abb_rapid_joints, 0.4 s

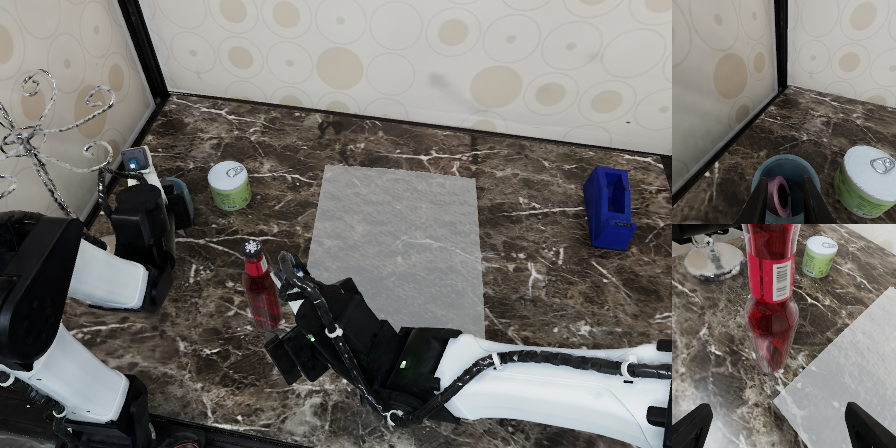R joints 73 94 53 2 19 10, 182 104 133, 53 61 -59, 78 -62 6, 95. L joints 3 88 18 56 -21 -4, 369 395 130, 88 42 -23, 43 -90 -1, 27. Camera -117 0 754, 60 11 -80, 19 -98 1
T_ROB_R: MoveAbsJ [72.8,93.7,53.0,2.5,19.4,9.6], vmax, fine, tool0;
T_ROB_R: g_MoveTo 94.6;
T_ROB_L: MoveAbsJ [3.4,87.8,18.4,55.8,-20.8,-3.9], vmax, fine, tool0;
T_ROB_L: g_MoveTo 27.0;

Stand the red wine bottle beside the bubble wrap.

T_ROB_R: MoveAbsJ [72.7,94.6,55.9,6.5,20.1,10.0], vmax, fine, tool0;
T_ROB_R: g_MoveTo 95.0;
T_ROB_L: g_MoveTo 26.3;
